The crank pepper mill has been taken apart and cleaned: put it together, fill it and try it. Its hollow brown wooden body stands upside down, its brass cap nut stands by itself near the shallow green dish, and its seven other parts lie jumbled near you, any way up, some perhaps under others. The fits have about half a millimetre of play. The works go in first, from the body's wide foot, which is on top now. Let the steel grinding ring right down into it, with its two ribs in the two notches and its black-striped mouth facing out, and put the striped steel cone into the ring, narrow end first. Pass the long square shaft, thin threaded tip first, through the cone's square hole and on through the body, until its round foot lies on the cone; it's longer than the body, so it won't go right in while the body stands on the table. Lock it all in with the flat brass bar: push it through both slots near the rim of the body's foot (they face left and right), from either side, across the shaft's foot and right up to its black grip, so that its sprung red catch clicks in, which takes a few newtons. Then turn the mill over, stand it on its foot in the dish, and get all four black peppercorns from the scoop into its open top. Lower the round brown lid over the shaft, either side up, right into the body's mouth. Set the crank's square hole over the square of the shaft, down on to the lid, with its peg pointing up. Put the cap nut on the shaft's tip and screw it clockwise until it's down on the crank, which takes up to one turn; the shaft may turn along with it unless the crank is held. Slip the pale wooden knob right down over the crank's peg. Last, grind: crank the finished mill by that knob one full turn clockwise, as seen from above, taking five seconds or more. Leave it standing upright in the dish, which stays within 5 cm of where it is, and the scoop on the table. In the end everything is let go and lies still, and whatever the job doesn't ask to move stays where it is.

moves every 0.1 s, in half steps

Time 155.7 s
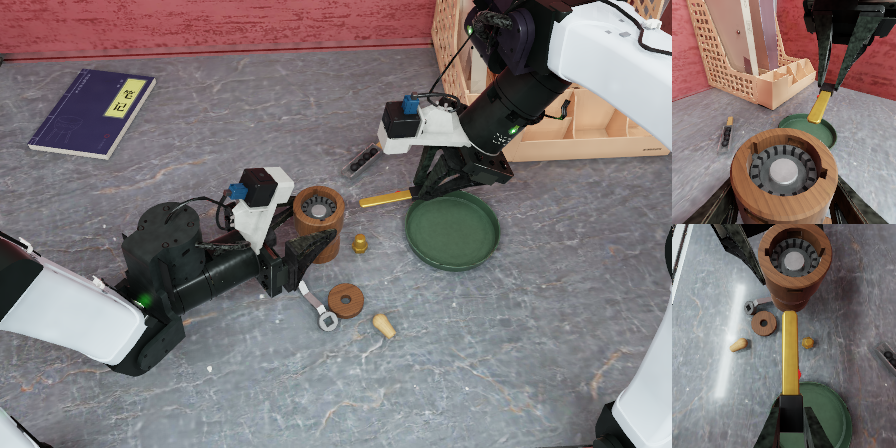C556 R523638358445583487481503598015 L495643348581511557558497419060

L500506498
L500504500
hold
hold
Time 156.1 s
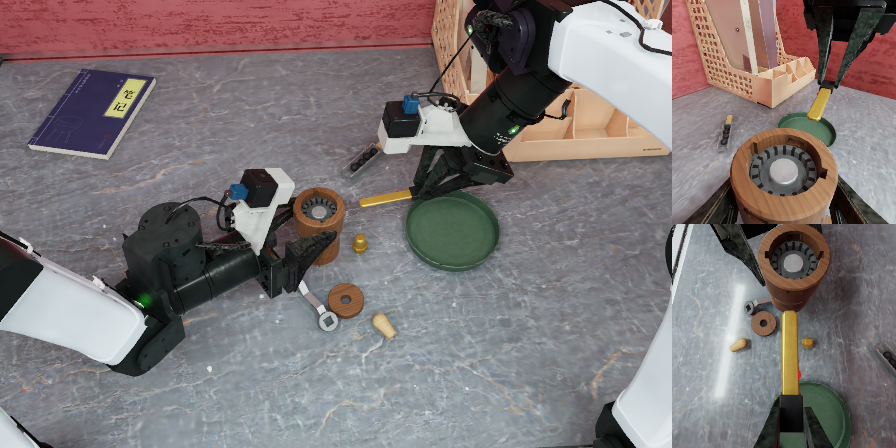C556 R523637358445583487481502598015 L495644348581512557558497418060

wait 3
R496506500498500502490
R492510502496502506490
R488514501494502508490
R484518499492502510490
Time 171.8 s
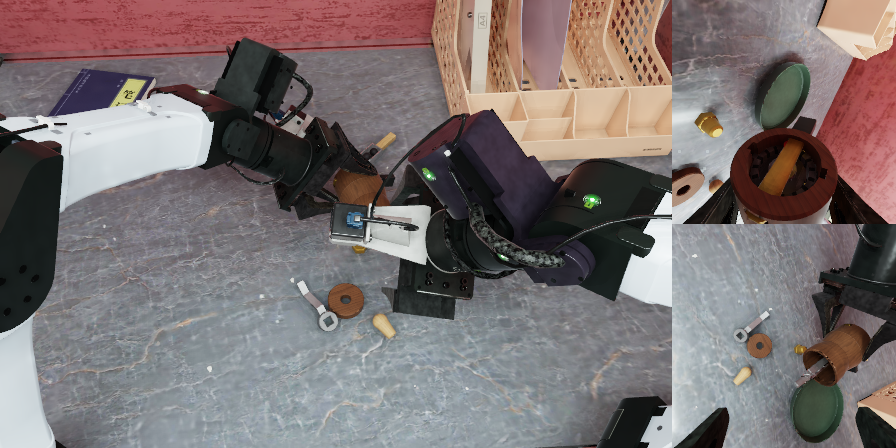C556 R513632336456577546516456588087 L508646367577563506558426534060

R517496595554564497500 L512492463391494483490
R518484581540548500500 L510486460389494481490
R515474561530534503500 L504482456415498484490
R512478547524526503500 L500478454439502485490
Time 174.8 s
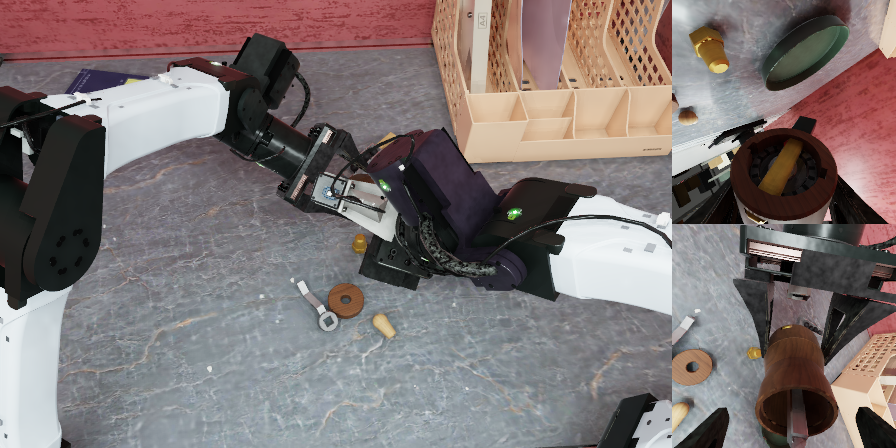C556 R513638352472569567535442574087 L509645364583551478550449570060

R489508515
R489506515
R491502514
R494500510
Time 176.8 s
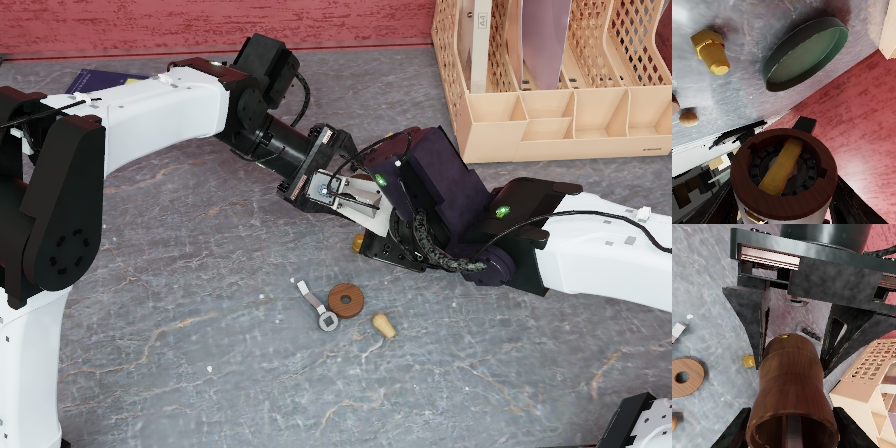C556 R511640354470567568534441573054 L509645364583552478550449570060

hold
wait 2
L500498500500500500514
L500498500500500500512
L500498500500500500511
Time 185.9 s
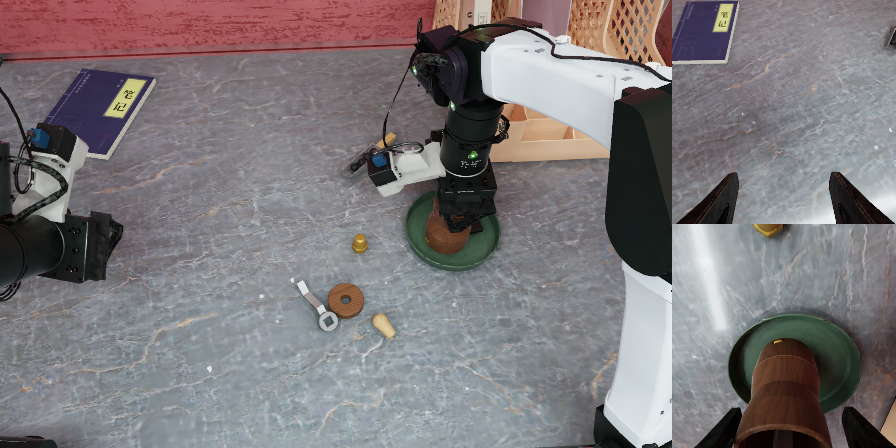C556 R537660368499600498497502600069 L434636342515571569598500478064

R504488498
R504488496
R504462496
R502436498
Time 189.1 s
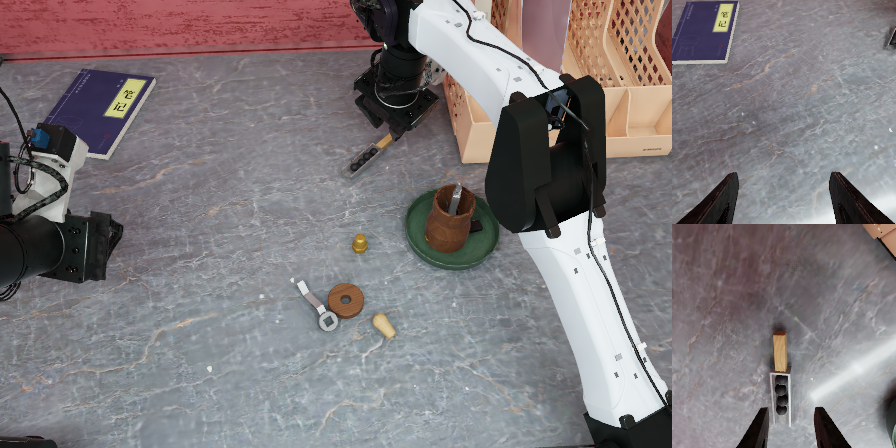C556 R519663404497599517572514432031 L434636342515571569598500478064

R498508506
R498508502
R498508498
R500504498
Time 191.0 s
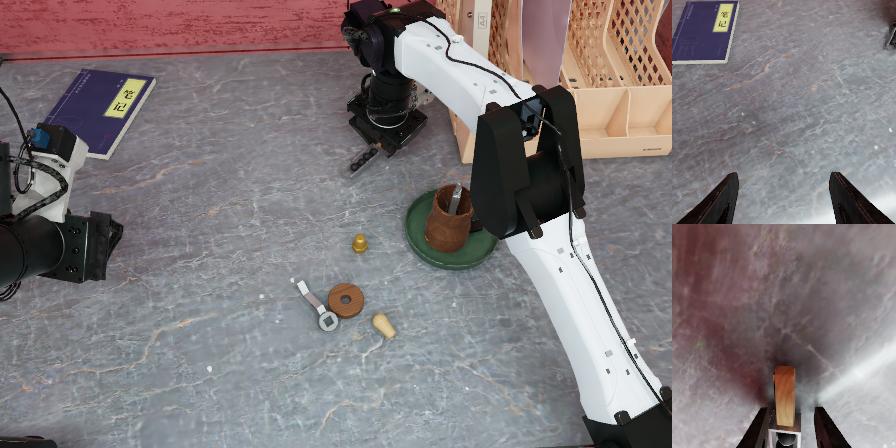C556 R518675407499599516572511432031 L434636342515571569598500478064

R499500518506502502500
R501504516
R503504512
R504502510
R504502508
R504502508
R504504508
R504504508
R502502508
R500502506
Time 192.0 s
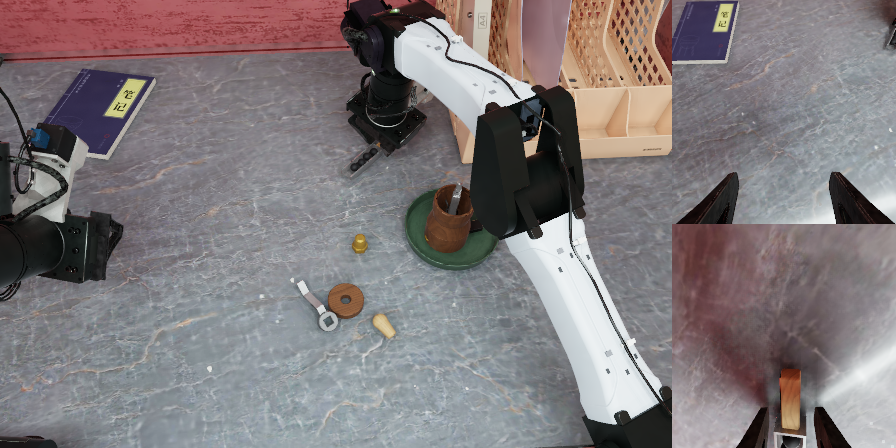C556 R518676408499599517572512432031 L434636342515571569598500478064

R498502506
R500502504
R500502504
hold
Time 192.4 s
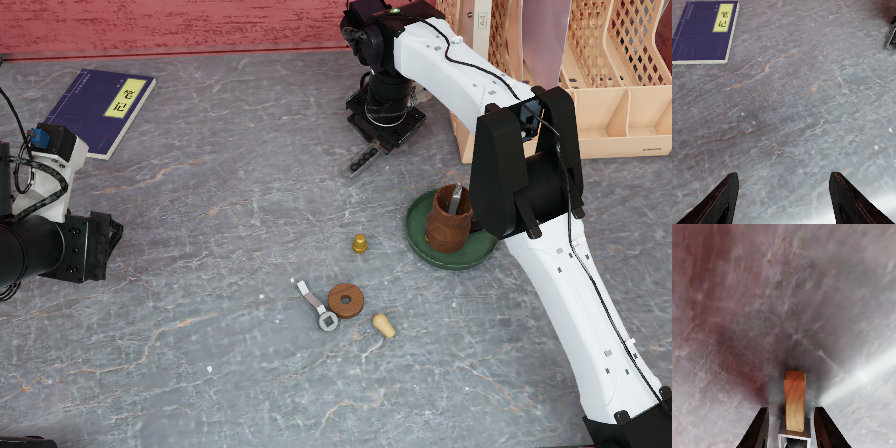C556 R518676409499598518572513432031 L434636342515571569598500478064

hold
R502504498498500500470
R502502498498500500470
R500502498498500502480
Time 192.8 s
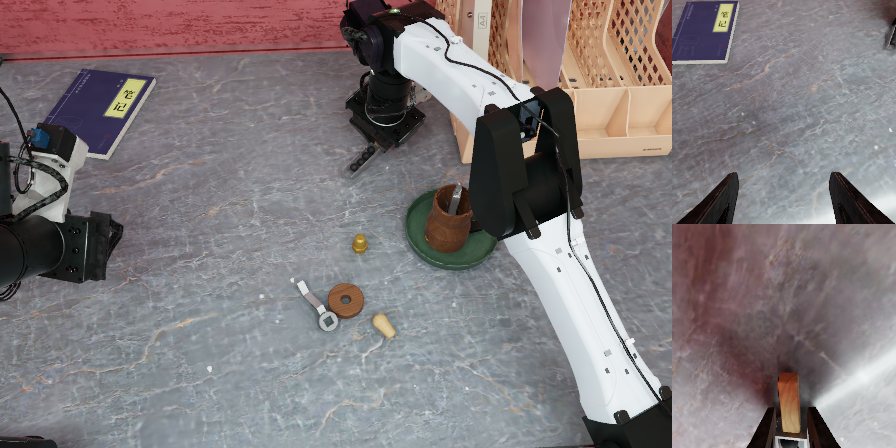C556 R517676409499598518572513432021 L434636342515571569598500478064

R502502498498500500480
R500502498498500500480
hold
hold
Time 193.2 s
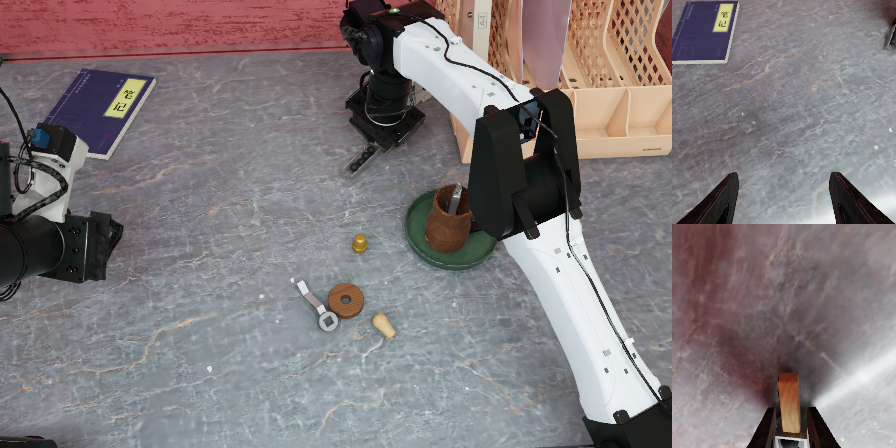C556 R517676409499598518572513432021 L434636342515571569598500478064

hold
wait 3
R500502498500500502514
R500502498500500502512
R500502496500500500510
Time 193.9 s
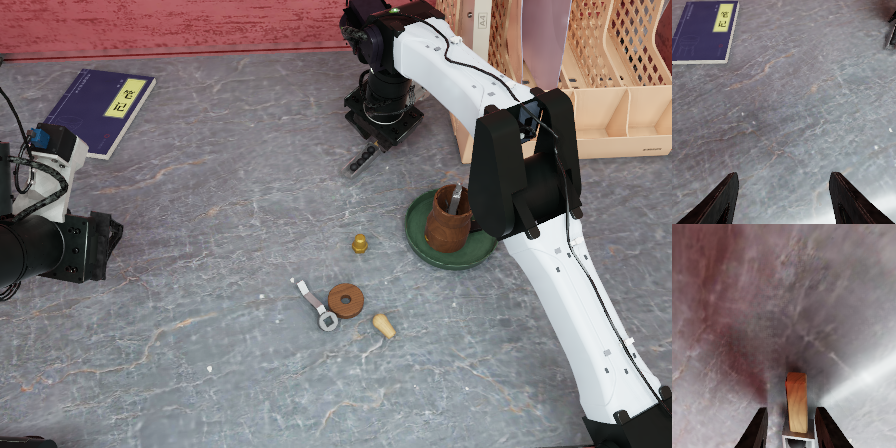C556 R517675410497598519572515432032 L434636342515571569598500478064

R506504492
R508504492
R508504490
R508502490
R508500490
R510498494
R514494501
R514492503
R516494505
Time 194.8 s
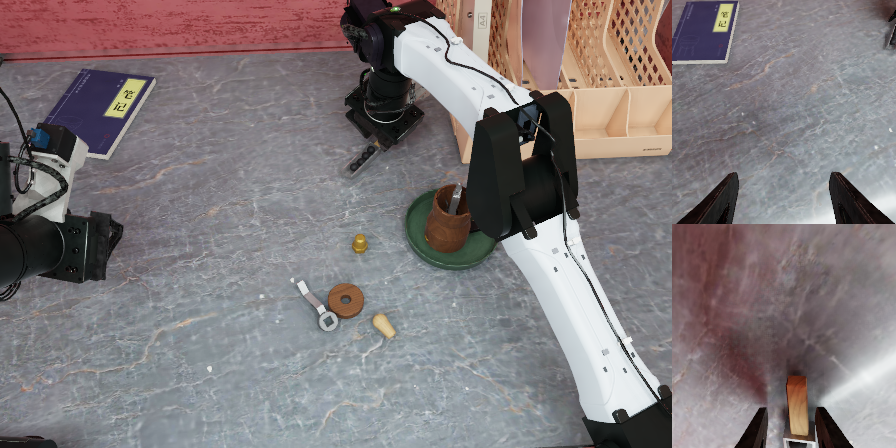C556 R517675410497598519572515432032 L434636342515571569598500478064

R518496505
R514496503
R512496501
R510496498
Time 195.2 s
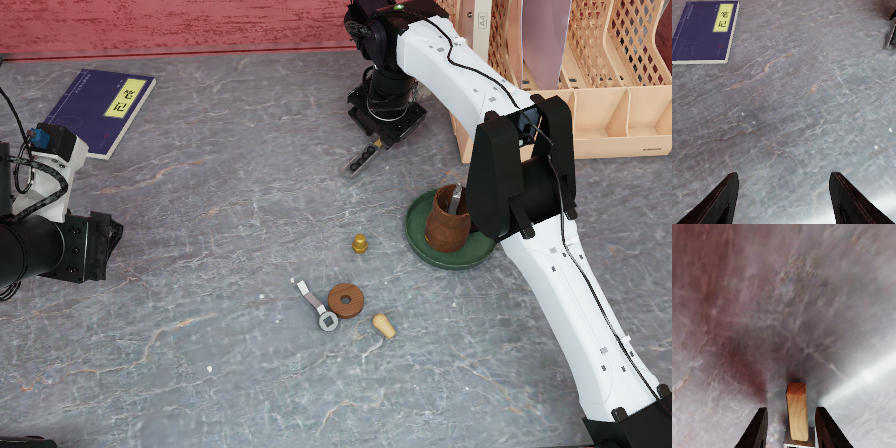C556 R518675411497598519571515431032 L434636342515571569598500478064

R510494496
R510494496
R510496496
R510496496
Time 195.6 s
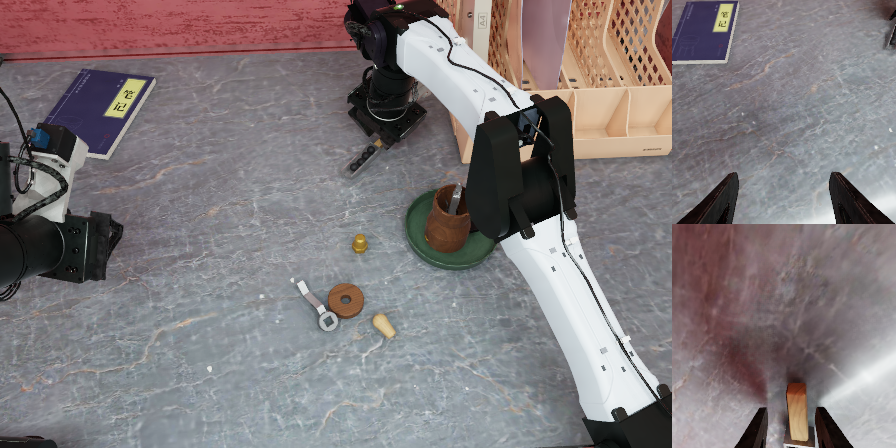C556 R518675411497598519571515432032 L434636342515571569598500478064

R510496496
R510496496498500498468
R508496496498500498468
R504492498500500498487
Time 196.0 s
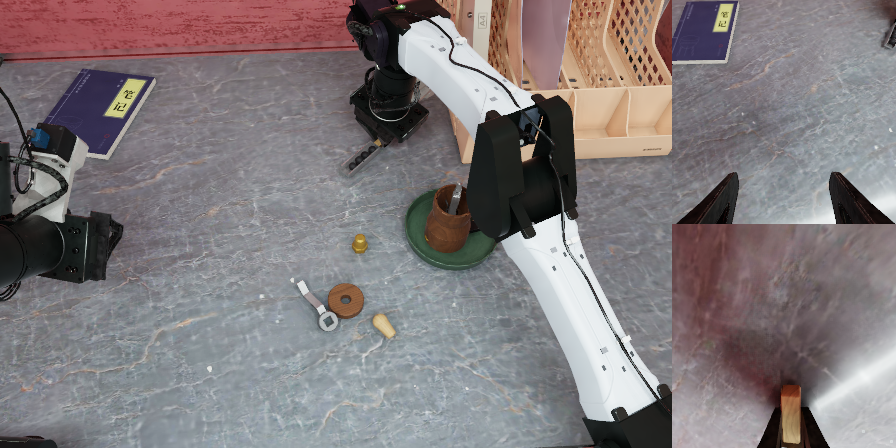C556 R519676411498598518572514432012 L434636342515571569598500478064

R502492500500500498489
R502492500500500500489
R500492500502500500489
R496492502
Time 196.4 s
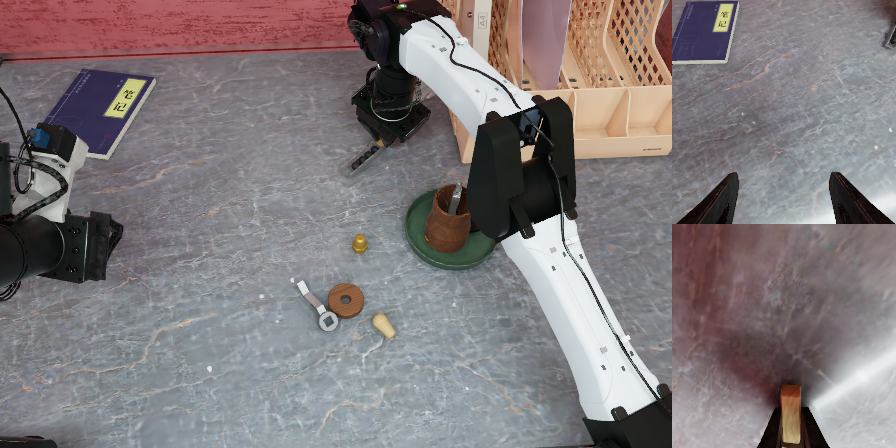C556 R520676411499599517572513432012 L434636342515571569598500478064

R496494502
R496494500
R496494502
R496494502
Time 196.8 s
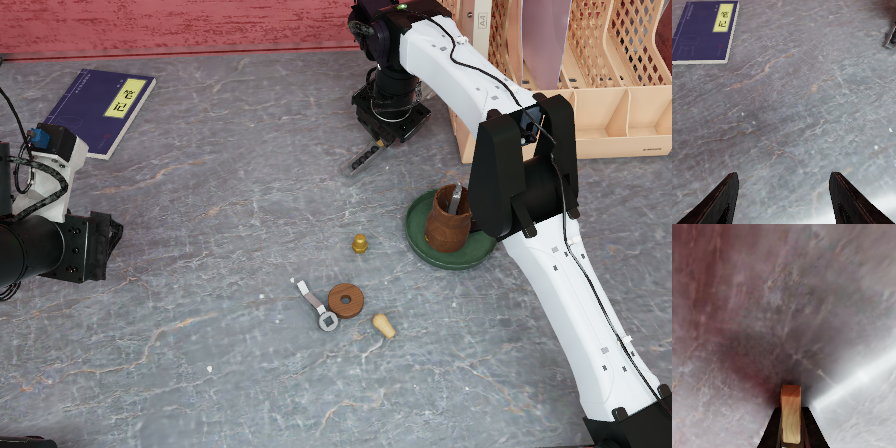C556 R520676411498598517572513432012 L434636342515571569598500478064

R496494500
R496494500
R496494502
R496494502
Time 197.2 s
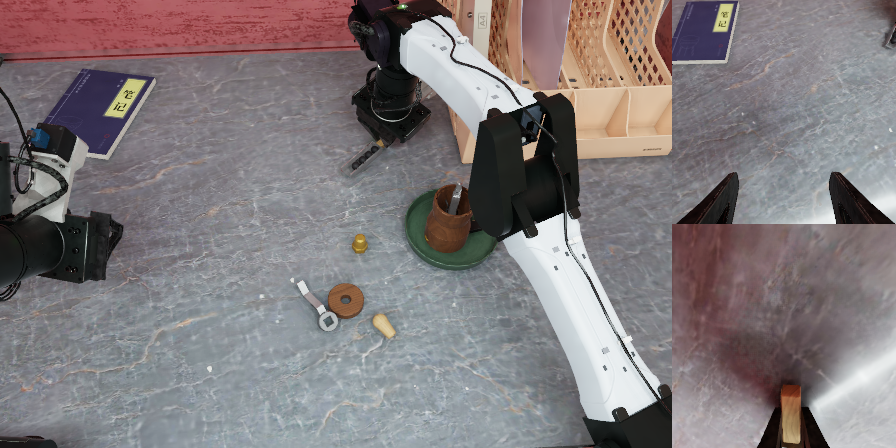C556 R520676411498598518572513432012 L434636342515571569598500478064

R498494502
R498494502
R498494502
R500494502
R500494502
R498494504
R496494504
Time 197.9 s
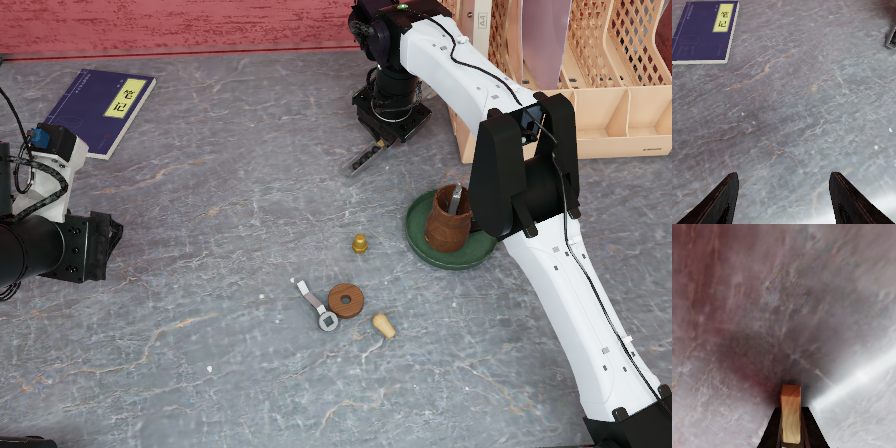C556 R520675411499598518572513432012 L434636342515571569598500478064

R496496504
hold
R500508498
R500508498
R500508498
R500508498
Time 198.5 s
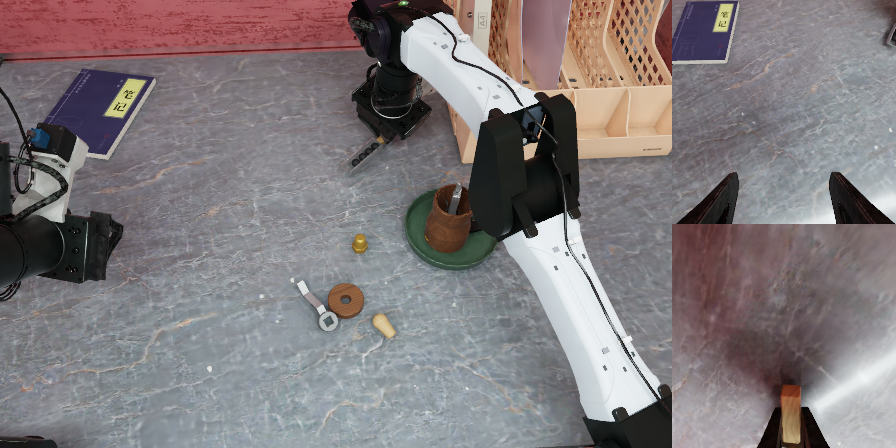C556 R520674411498598518572514432012 L434636342515571569598500478064

R500506498
hold
hold
hold
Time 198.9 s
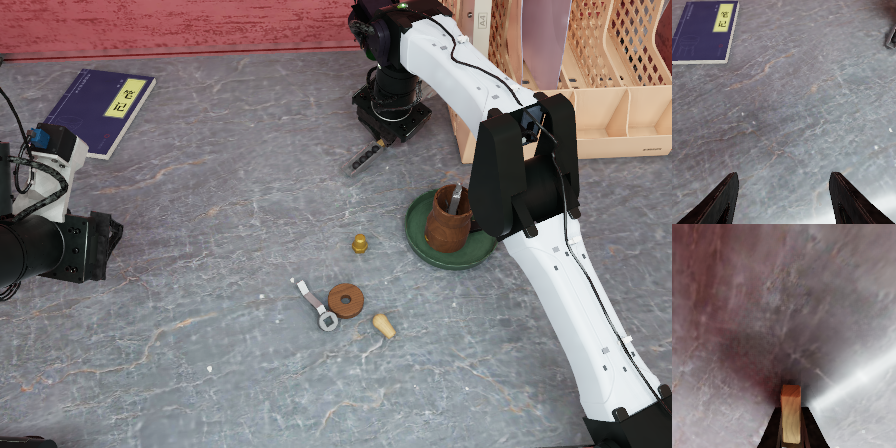C556 R520675411499598518572513432012 L434636342515571569598500478064

hold
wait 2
R505476486
R511454471
R518428459498484500490
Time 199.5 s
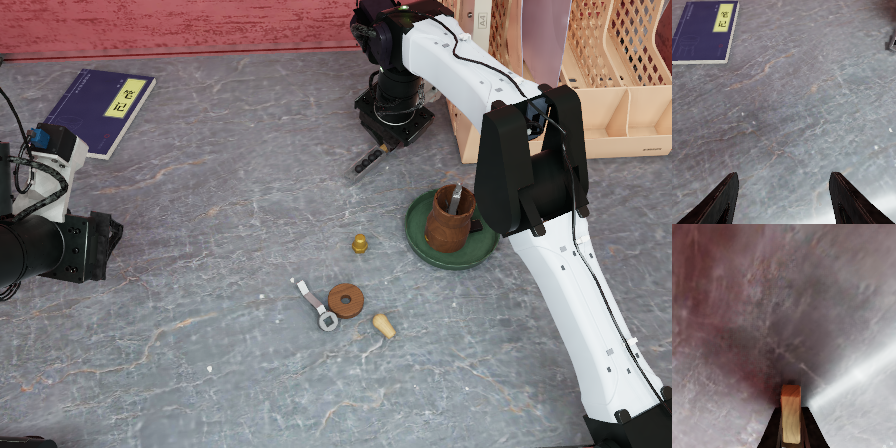C556 R521675407500599515572510432012 L434636342515571569598500478064

R520404463500466502490
R522386469502450504490
R534384460498444504490
R544392452494440502490
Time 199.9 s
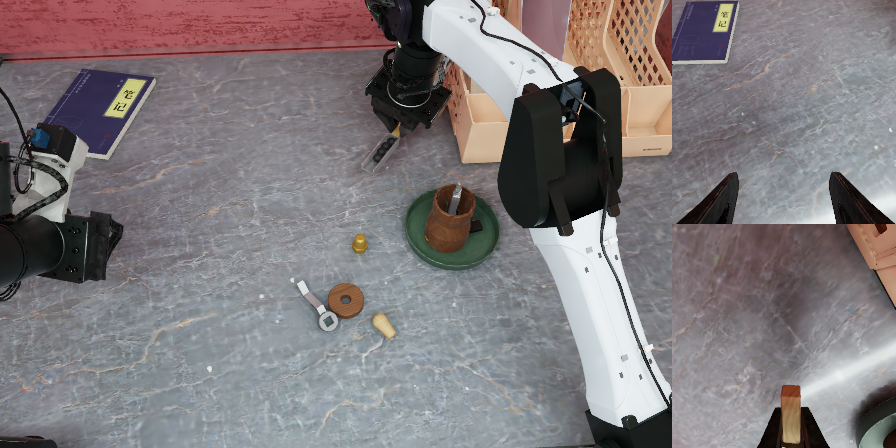C556 R525661403496599515584511448012 L434636342515571569598500478064

R549402446490438500490
R547420446490436498490
R540430450490434500490
R532448458492432502490
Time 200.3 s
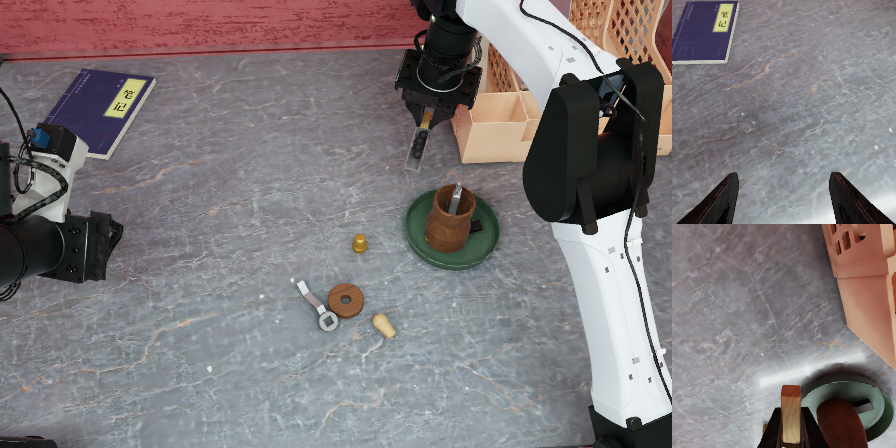C556 R532652398495600508596507473012 L434636342515571569598500478064

R526464465492432502490
R515494475496444502490
R505518482498456504490
R499516488500472504490
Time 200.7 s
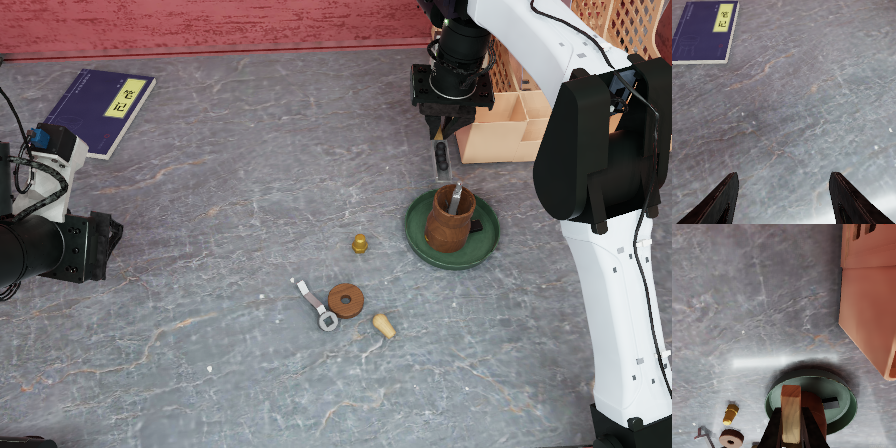C556 R535655393495600500600505497012 L434636342515571569598500478064

R494498500504484506490
R494478510508490508490
R494476506508494506490
R494476504506496506490
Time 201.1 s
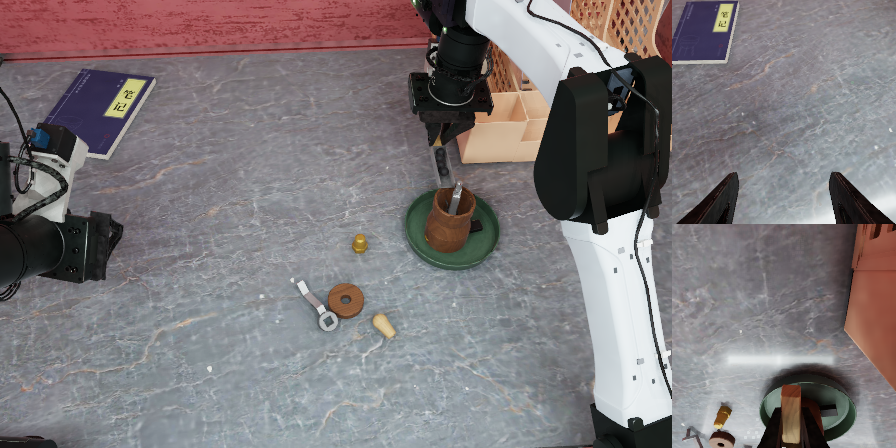C556 R535656394495600500600505502012 L434636342515571569598500478064

R496476504506498506490
R496478500504498506490
R498482500
R500490500
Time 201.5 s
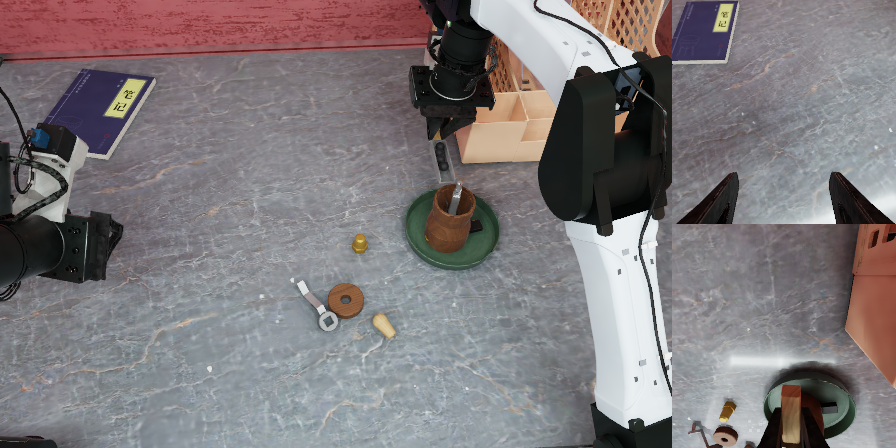C556 R535653394492600503600508503012 L434636342515571569598500478064

hold
hold
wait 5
R500500500506500498490
R500498500512500499490
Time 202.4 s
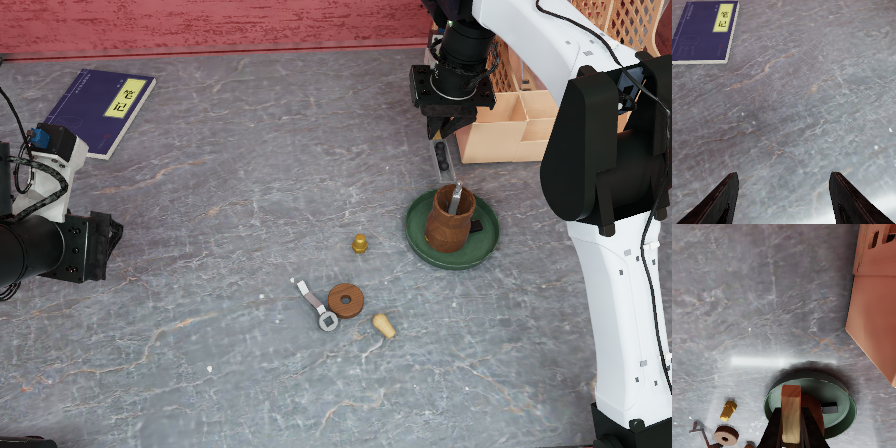C556 R535654393491600502600509503012 L434636342515571569598500478064

R500494500518500501490
R498484510526502501490
R495478516532502502490
R497478520532502500490
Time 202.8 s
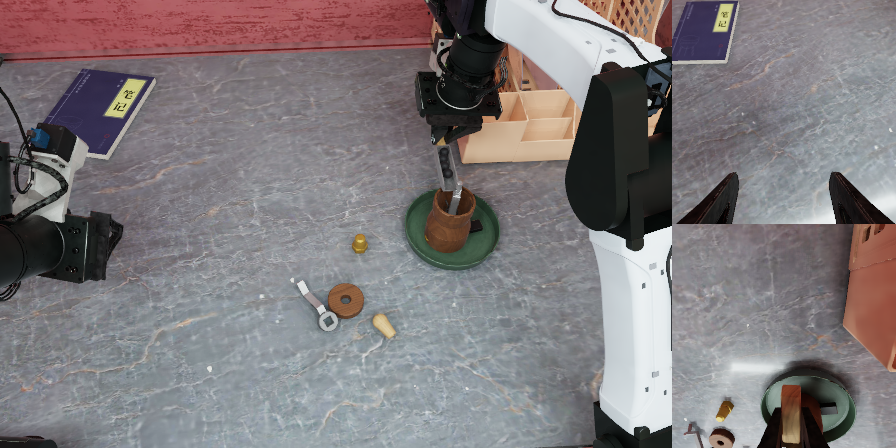C556 R536653391490599510599510504012 L434636342515571569598500478064

R495482520532502500490
R493482518530502499490
R491482514530502499490
R491480514530502499490
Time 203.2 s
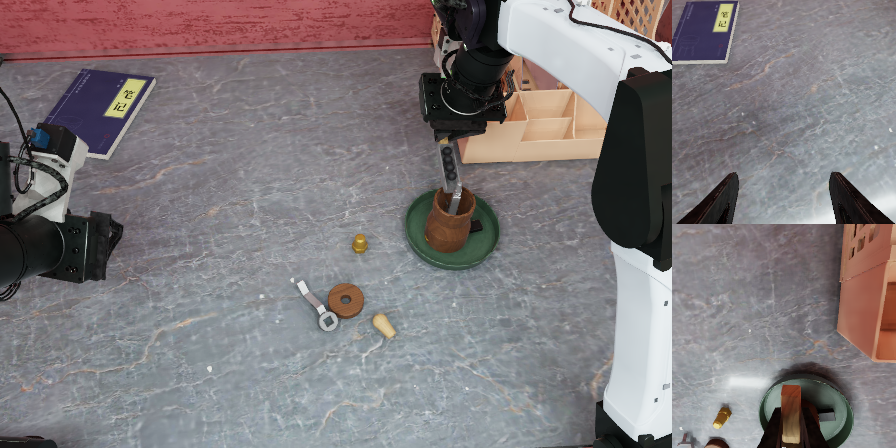C556 R536651391489597521599510505012 L434636342515571569598500478064

R491478514532502500490
R491476512530502499490
R491478512530502499490
R492478510528502499490
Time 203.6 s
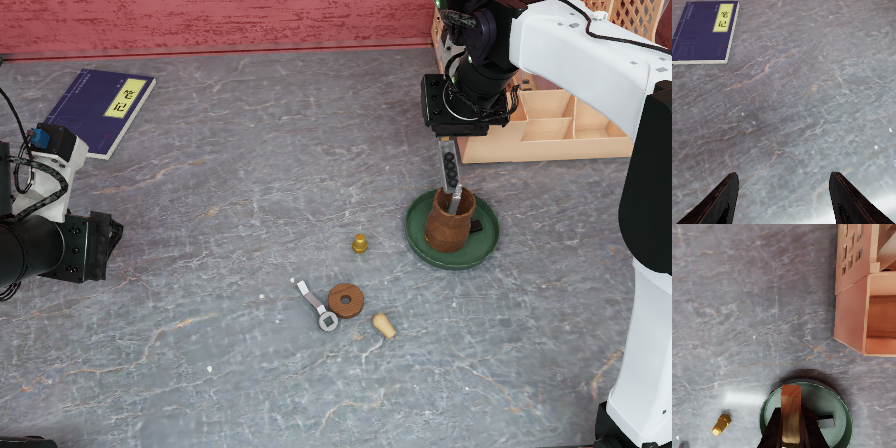C556 R536648391489594533599510507012 L434636342515571569598500478064

R492478510530502499490
R492478508530504499490
R492478508530504499490
R494478508528504501490
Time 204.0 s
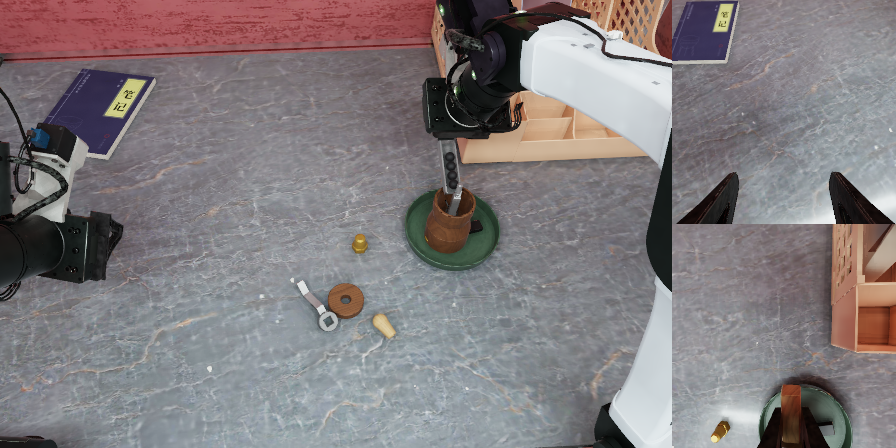C556 R536646390489589544599509508012 L434636342515571569598500478064

R494478508528504501490
R494478506528504501490
R492478504530504499490
R492478504530504501490
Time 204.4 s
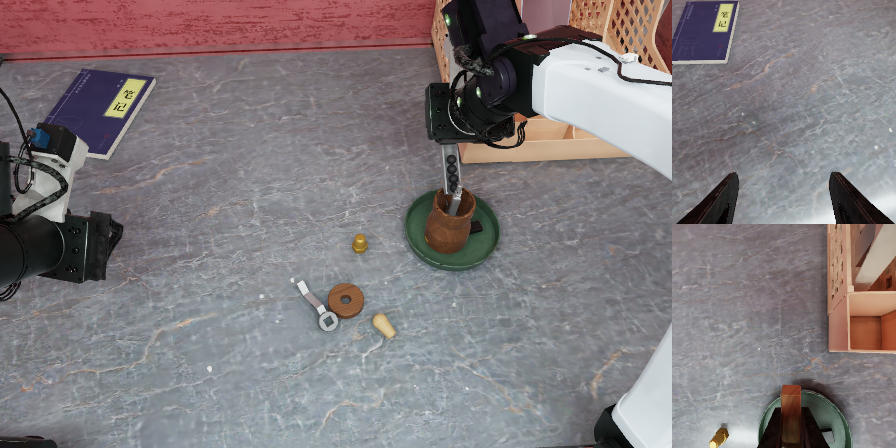C556 R536643388488583554599508509012 L434636342515571569598500478064

R492478504528502501490
R494478506528504501490
R492476506530502501490
R492476504530502501490
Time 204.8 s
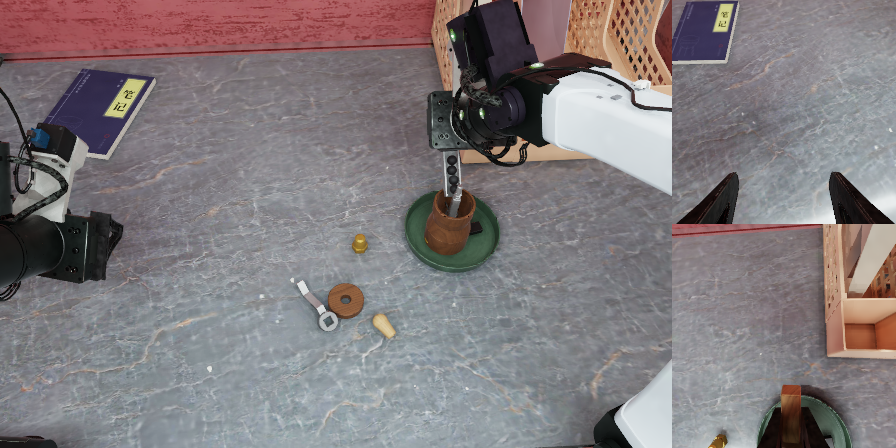C556 R536641387488577563599508510012 L434636342515571569598500478064

R492474504530502501490
R492474504532502502490
R492478508524502501490
R492482510518502501490
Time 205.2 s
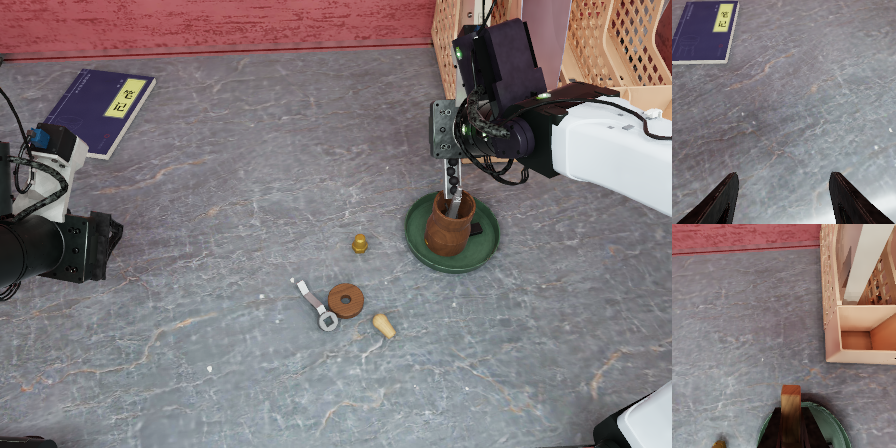C556 R536640385487570570599508510012 L434636342515571569598500478064

R491484514512502501490
R493488512512502501490
R493488512510502500490
R493488512510502500490
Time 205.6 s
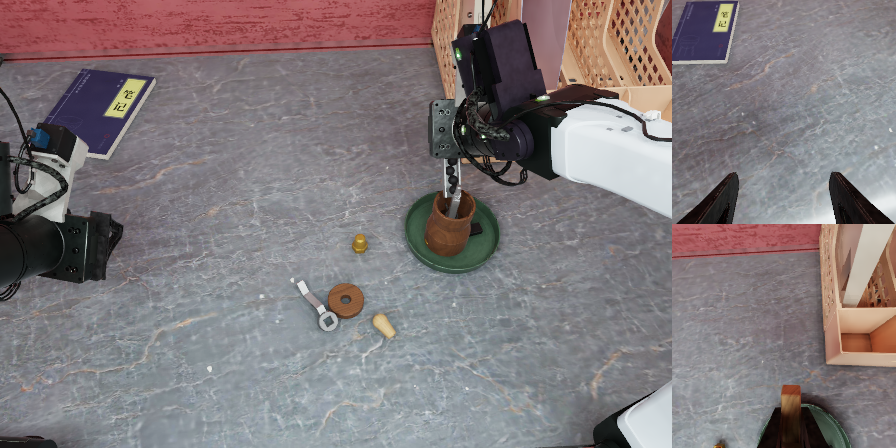C556 R536639386487569571599508510012 L434636342515571569598500478064

R494488510510502500490
R496490508506502500490
R500496504
hold
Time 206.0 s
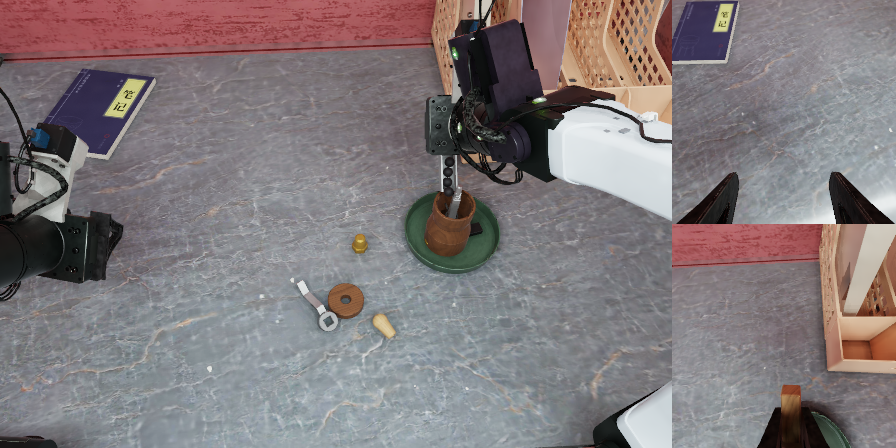C556 R535638387488567574599507510012 L434636342515571569598500478064

hold
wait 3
R498500502
R496500502
R494500502
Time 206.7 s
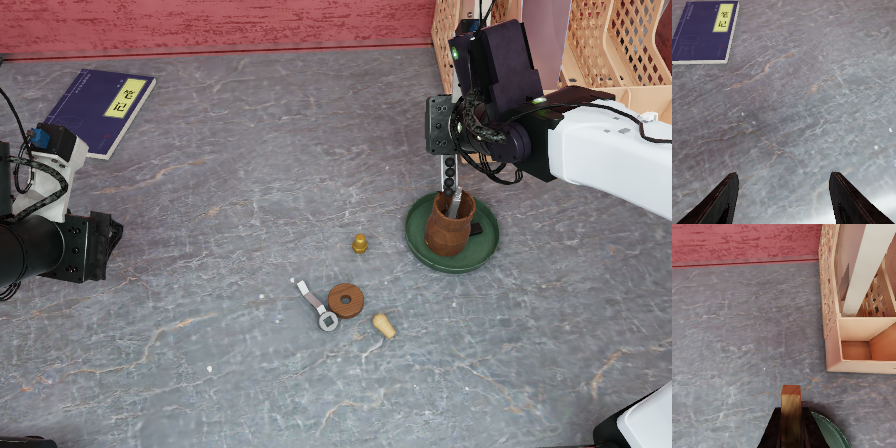C556 R535638387488566574599507510012 L434636342515571569598500478064

R492500502
R492500502
R494500504
R496500504
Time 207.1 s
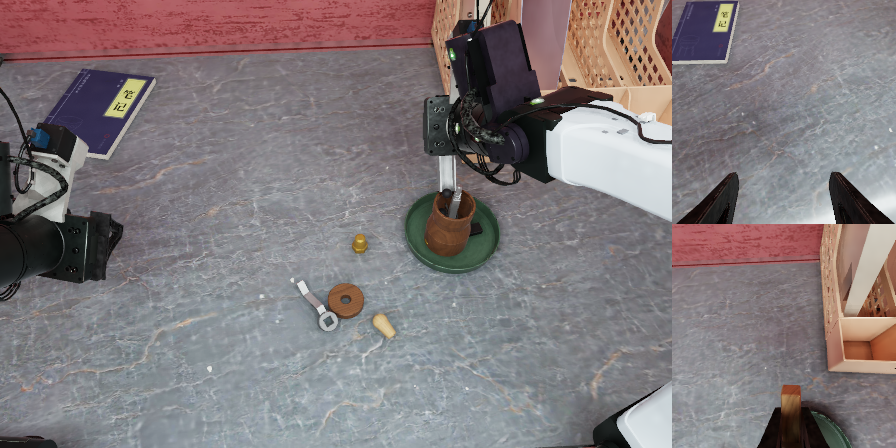C556 R535638387488566574599507510012 L434636342515571569598500478064

R496500504
R496500504
R496502504
R498508502
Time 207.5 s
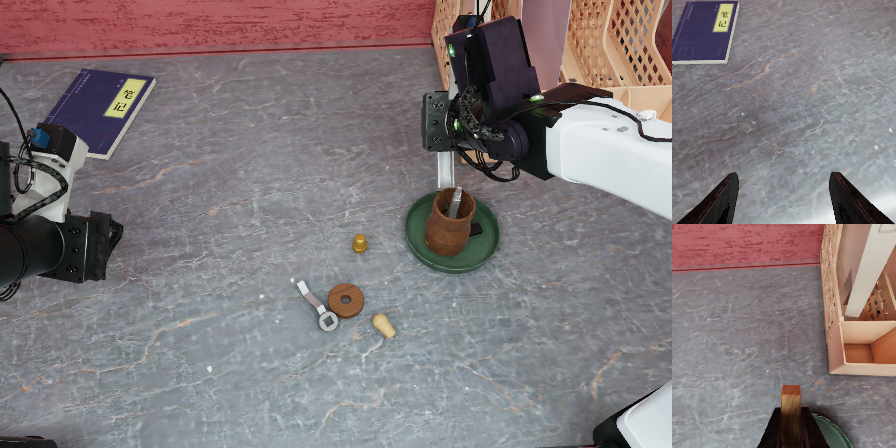C556 R534637387488566574599507510012 L434636342515571569598500478064

R500510500
R502508498
hold
hold
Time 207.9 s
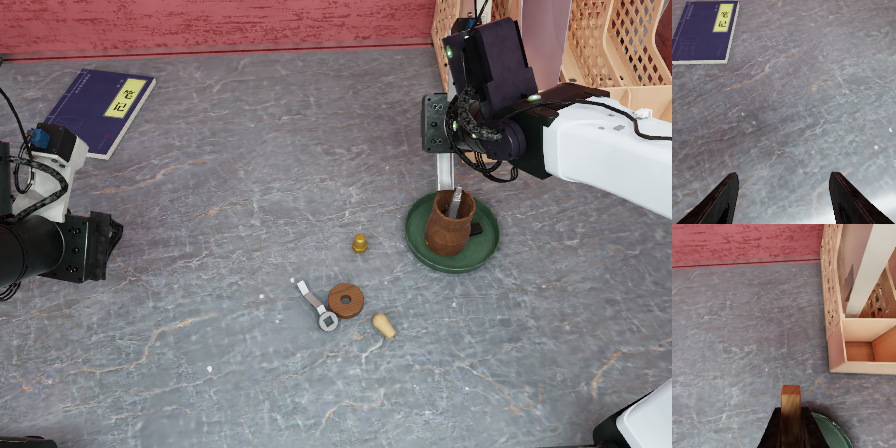C556 R534638387488567574599507510012 L434636342515571569598500478064

hold
R494488508
R489474515
R481470527488514505490
R476474533477526511490
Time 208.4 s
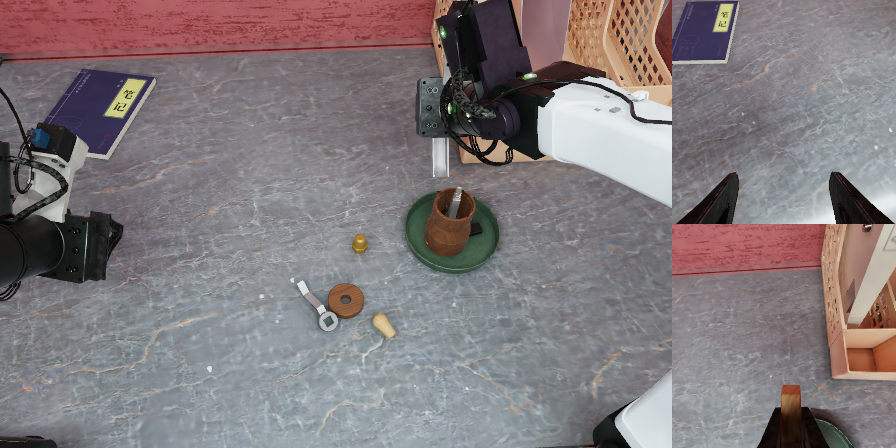C556 R532633391489567573599509507012 L434636342515571569598500478064

R474510537461542516490
R476550533447552519490
R483600529437558521490
R485630521433562521490
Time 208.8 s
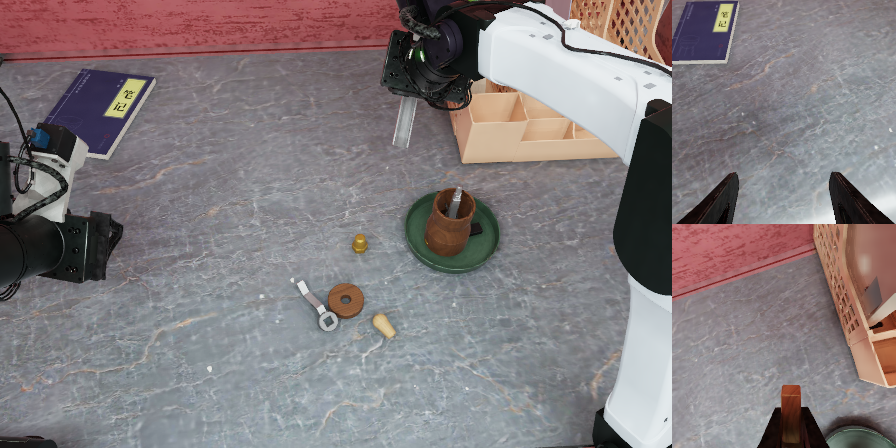C556 R525638403496580560596519481012 L434636342515571569598500478064

R487650511431564523490
R490654506431564527490
R494638494437560525490
R505618486443556523490
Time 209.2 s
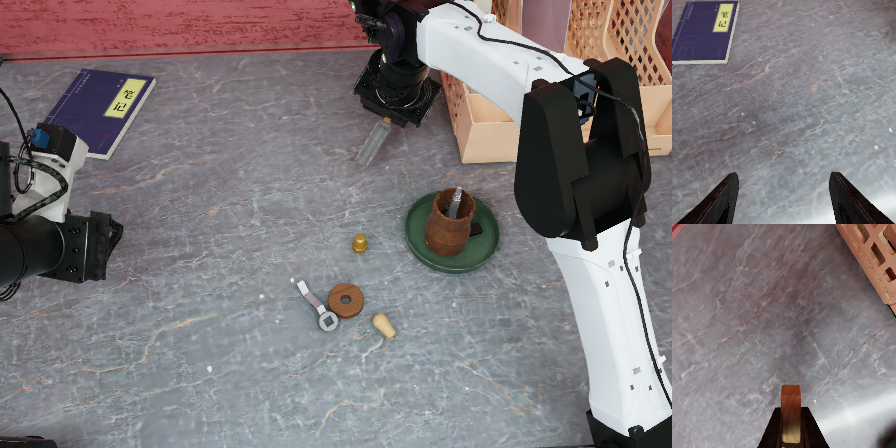C556 R521661408500593536584519449012 L434636342515571569598500478064

R511588477453544518490
R511566473463534514490
R509556470474520509490
R507552476482512505490
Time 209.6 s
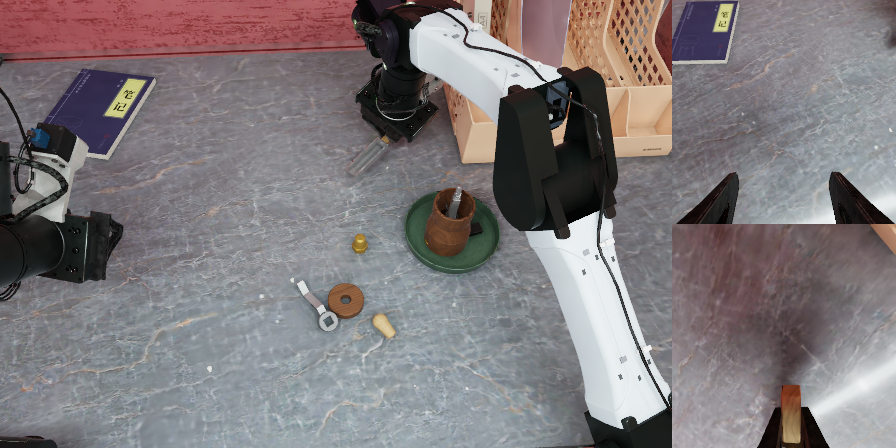C556 R521670407499597523574517434012 L434636342515571569598500478064

R509542480486506503490
R511538481488504501490
R511532483488502499490
R511526485490502500490
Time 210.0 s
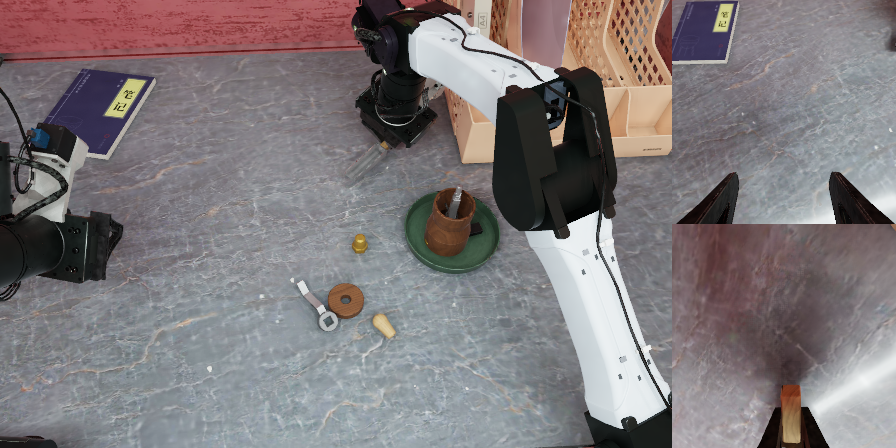C556 R521672406498598522573516433012 L434636342515571569598500478064

R511522487490502500490
R511524487490502500490
R511522487490502500490
R511520489492502500490
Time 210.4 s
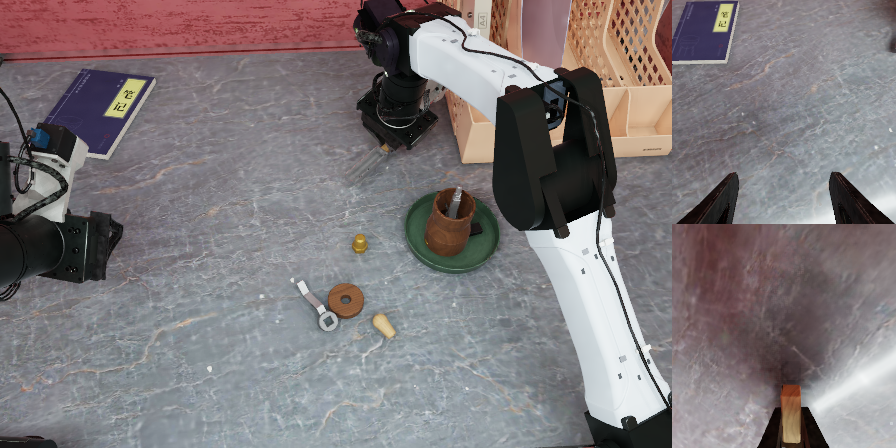C556 R521673406498598520572515432012 L434636342515571569598500478064

R506512492
R502504494
hold
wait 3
R500496500500498500514
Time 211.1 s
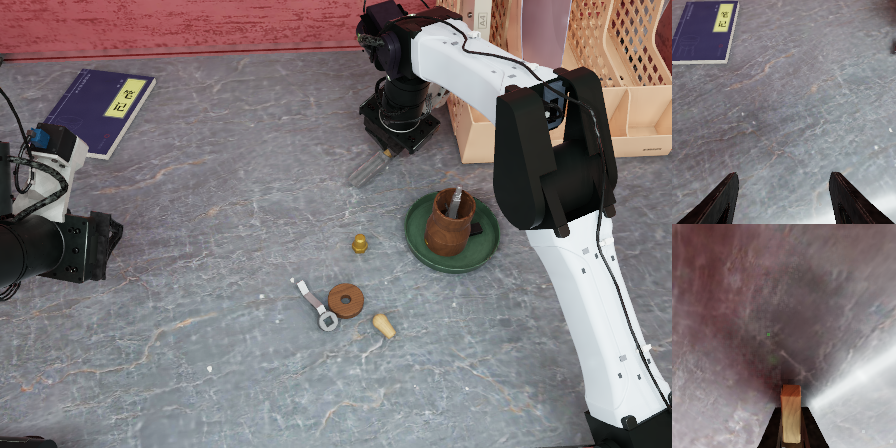C556 R522675405498598518572514432012 L434636342515571569598501478064

R500496500500498500514
R500496500500498500512
hold
R500496502
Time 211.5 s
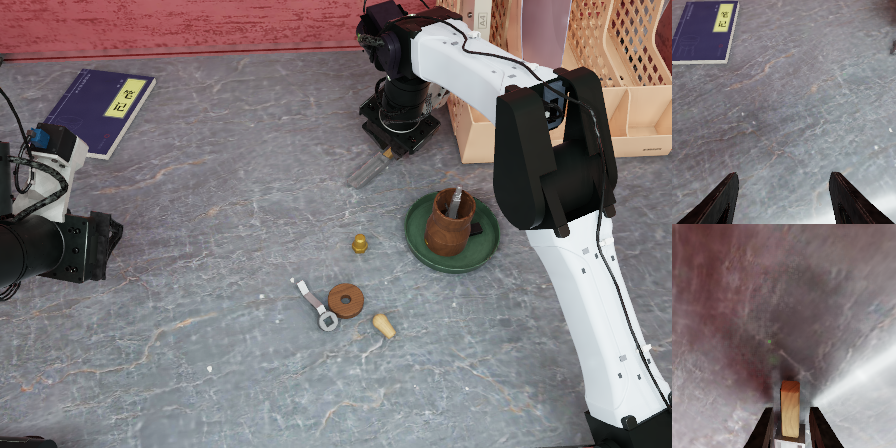C556 R522675405498598518572514432024 L434636342515571569598501478064

R500496502
R498470502
R498442504
R489412473498494498512
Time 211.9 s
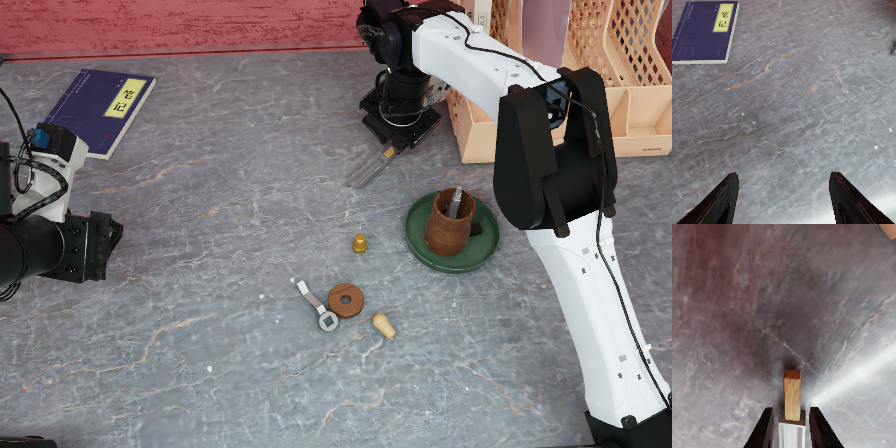C556 R522670405498598518572514432027 L434636342515571569598501478064

R481402439492486496512
R474418387486484493516
R457410358488482495510
R448412341494482498513
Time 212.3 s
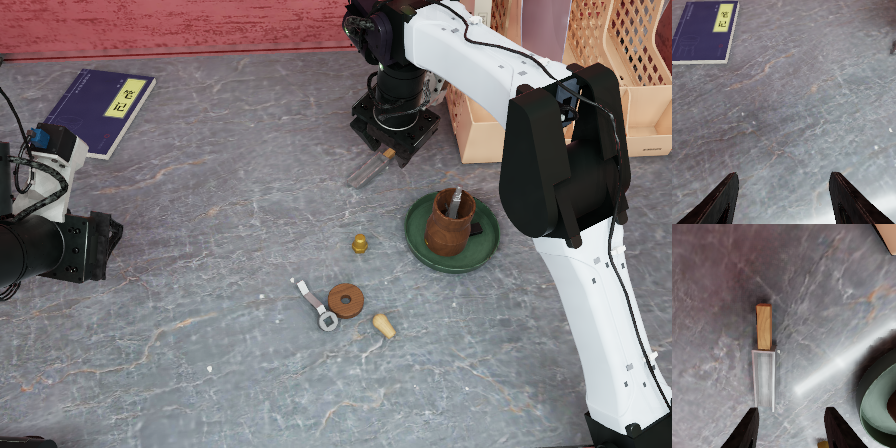C556 R518662389501600509577505437046 L434636342515571569598501478064

R443422347498486500508
R449446351498490502512
R451464355498492502509
R453480358496494502507
